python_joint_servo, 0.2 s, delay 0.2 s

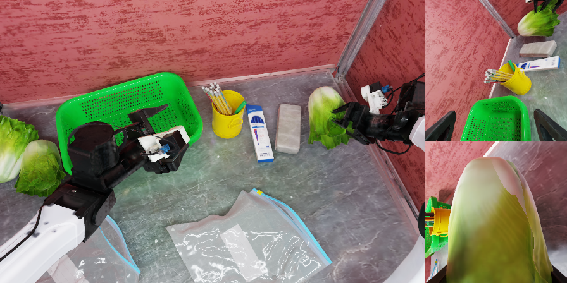R joints -29 115 83 -29 -47 9, 467 -417 105, 64 47 -61, -14 -71 -69, 77. L joints -26 96 63 19 22 50, 424 19 237, 63 -74 -24, -65 -33 -68, 92. Camera 66 -7 750, 52 -9 -85, -16 -99 0
right.servo_j([-0.505, 2.011, 1.448, -0.502, -0.815, 0.153])
right.gripper.move(0.077)
left.servo_j([-0.454, 1.673, 1.094, 0.334, 0.382, 0.869])
left.gripper.move(0.092)

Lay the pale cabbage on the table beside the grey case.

right.servo_j([-0.551, 2.082, 1.382, -0.293, -0.765, 0.219])
right.gripper.move(0.037)
left.servo_j([-0.258, 1.454, 1.086, -0.201, 0.190, 0.477])
left.gripper.move(0.093)
